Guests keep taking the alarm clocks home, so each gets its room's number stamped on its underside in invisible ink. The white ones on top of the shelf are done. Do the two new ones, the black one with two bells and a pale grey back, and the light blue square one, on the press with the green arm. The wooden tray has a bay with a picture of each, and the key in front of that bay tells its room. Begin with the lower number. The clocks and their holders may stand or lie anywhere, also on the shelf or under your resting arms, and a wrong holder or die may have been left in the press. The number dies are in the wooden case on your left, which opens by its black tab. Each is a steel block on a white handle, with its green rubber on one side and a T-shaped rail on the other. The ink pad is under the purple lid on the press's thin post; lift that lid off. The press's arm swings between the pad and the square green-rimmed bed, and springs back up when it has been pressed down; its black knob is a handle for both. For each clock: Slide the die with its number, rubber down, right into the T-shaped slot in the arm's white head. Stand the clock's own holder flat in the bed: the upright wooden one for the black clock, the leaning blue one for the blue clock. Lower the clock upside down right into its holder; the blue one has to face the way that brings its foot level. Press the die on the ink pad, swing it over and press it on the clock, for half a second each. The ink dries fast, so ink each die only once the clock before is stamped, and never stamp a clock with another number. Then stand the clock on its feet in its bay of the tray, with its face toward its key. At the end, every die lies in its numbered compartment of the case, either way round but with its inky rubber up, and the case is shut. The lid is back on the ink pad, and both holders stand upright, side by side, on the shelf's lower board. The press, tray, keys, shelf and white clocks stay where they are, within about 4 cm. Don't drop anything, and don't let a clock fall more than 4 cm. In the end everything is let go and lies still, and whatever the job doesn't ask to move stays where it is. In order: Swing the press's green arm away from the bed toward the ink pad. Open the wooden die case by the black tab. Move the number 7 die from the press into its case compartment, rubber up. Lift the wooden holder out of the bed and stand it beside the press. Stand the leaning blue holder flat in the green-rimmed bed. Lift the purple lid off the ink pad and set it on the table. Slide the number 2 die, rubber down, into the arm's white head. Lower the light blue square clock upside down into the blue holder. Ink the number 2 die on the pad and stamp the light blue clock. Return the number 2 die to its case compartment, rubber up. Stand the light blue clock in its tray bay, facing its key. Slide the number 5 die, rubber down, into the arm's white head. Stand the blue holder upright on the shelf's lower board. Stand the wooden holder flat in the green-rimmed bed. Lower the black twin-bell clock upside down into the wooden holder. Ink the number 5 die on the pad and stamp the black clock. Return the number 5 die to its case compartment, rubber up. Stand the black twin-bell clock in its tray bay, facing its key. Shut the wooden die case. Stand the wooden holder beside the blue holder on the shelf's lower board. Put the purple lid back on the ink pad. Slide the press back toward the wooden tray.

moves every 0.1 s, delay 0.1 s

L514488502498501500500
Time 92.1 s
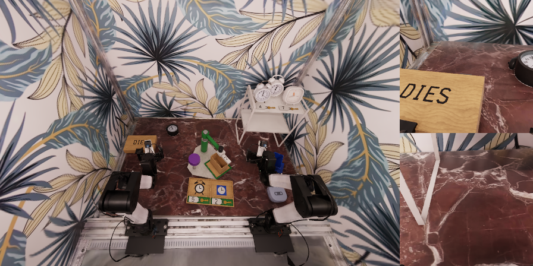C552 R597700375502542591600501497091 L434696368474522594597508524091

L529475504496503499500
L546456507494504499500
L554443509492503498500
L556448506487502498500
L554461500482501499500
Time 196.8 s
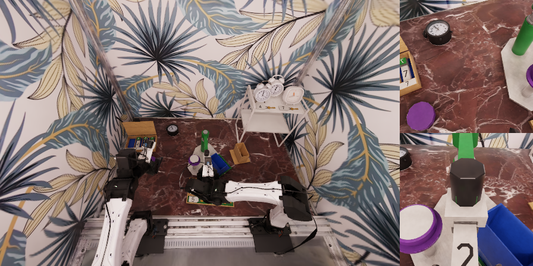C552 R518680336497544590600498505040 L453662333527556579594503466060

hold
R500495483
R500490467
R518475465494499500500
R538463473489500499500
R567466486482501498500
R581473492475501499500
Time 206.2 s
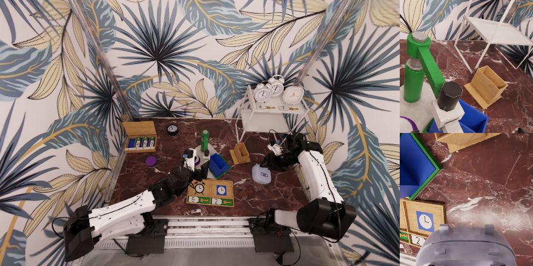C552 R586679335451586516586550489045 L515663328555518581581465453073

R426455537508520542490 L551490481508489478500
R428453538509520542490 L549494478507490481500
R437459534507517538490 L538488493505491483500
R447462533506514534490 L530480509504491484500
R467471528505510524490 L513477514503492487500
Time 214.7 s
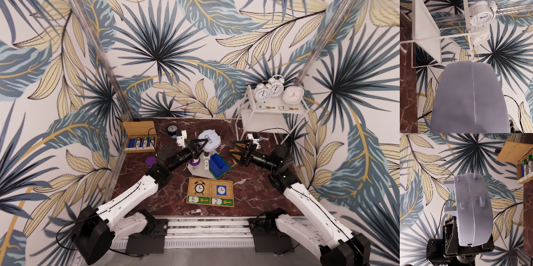C552 R539642339410498543499600503079 L512641340582501557506400493039

R500498503 L504500490494508496490
R500499502 L502499494497504497490
L500498497499502498490
L499498499
L498497500
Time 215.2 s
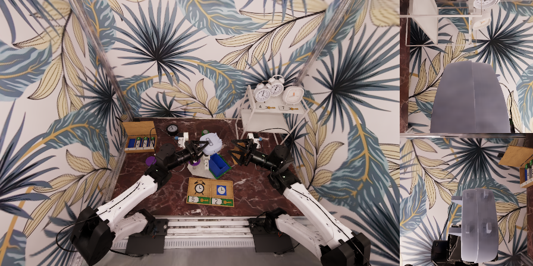C552 R539641340411496545497600503079 L513642337586501550502400499039

L498497500
L499497500
L500497500
L500497501
L500497501
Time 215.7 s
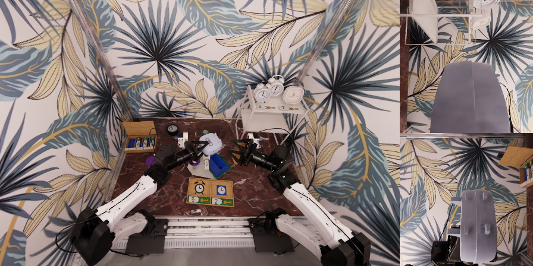C552 R539641340411496545497600503079 L513642337586501551502400499039

L500498501
hold
hold
hold
hold
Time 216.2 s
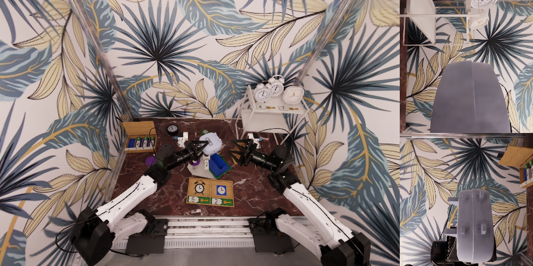C552 R539641340411496545497600503079 L513641337586500551501400498039

R490501505500501500500
R481502509500502500500
R482500510
R486495513502505501500
R490487514504506502500
R489485513505506503500
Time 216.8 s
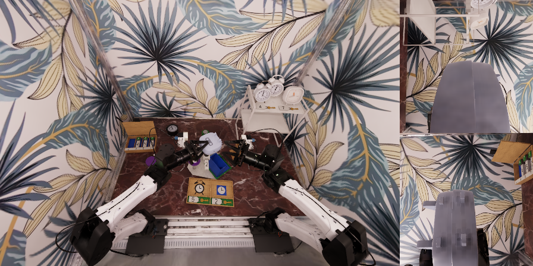C552 R531646342410500544499600499079 L513641337586500551501400498039

R492483511505505503500
R495481510505504503500
R496480510505504503500
R494480509505503503500
R493482508504502503500
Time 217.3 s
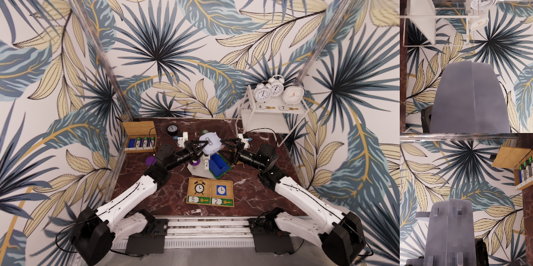C552 R528646344412500547499600499079 L513641338586500552501400498039

R492482508504501503500 L502500498
R493483507504501503500 L502500498
R495483505504501502500 L503500496
R496483502504500502500 L504500495500503500490
R497483502504500502500 L504500494500503500490
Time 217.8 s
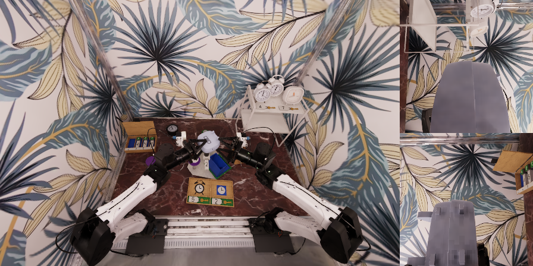C552 R527646346413499549499600500079 L511641339584500555501400498039

R497484501503500502500 L504501494499503501490
R497485501503500502500 L504501494499503501490
R498487501503500502500 L504502494499503501490
R500494502
R502499502 L495499506500497500490
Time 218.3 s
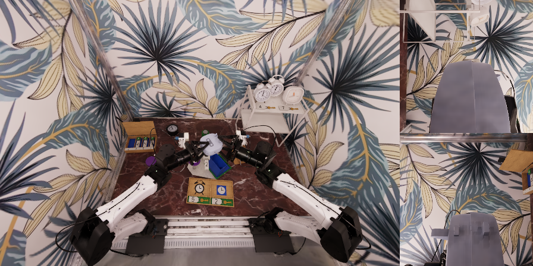C552 R525642346412496548497600503079 L514641336588500548502400498039

R502500502 L494499508500495500490
R502500501 L495498507500496500490
R502500501 L496498506500496499490
R502500501 L496497505501497499490
L497497505
